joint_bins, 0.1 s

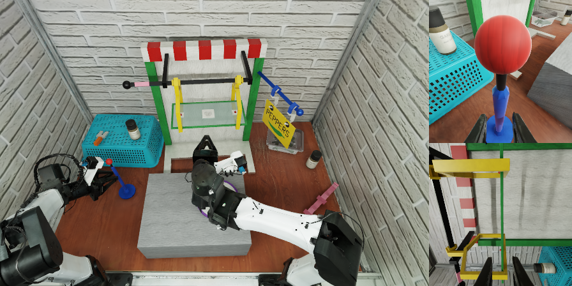R joints 60 84 59 27 61 88, 328 -37 352, 100 -3 1, 1 0 -100, 22. L joints 29 83 41 -15 62 52, 328 314 147, 65 -65 -39, -70 -71 3, 27. Camera -115 -57 903, 62 0 -78, 0 -100 1

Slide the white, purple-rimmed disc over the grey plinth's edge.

128 128 128 128 128 128 63 132 128 130 120 131 135 78
